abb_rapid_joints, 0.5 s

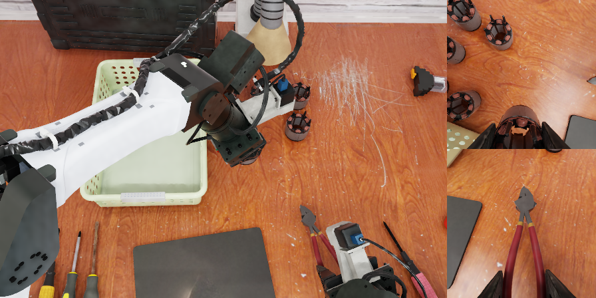R joints 61 35 12 -31 31 34, 152 -177 57, 67 25 -70, 36 -93 1, 41. L joints -41 119 99 -47 12 20, 351 -43 107, 15 -41 -90, -90 -44 5, 48. Camera 1 10 732, 48 -2 -88, -1 -100 2
T_ROB_R: MoveAbsJ [60.9,34.8,12.0,-31.4,30.7,33.9], vmax, fine, tool0;
T_ROB_R: g_MoveTo 41.4;
T_ROB_L: MoveAbsJ [-41.1,118.5,99.0,-46.7,11.5,20.1], vmax, fine, tool0;
T_ROB_L: g_MoveTo 47.5;

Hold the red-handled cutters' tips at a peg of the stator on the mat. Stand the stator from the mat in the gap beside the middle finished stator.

T_ROB_R: MoveAbsJ [75.2,65.6,25.9,-44.0,48.8,84.2], vmax, fine, tool0;
T_ROB_R: g_MoveTo 34.9;
T_ROB_L: MoveAbsJ [-36.5,137.8,126.5,-51.1,15.0,26.6], vmax, fine, tool0;
T_ROB_L: g_MoveTo 41.3;
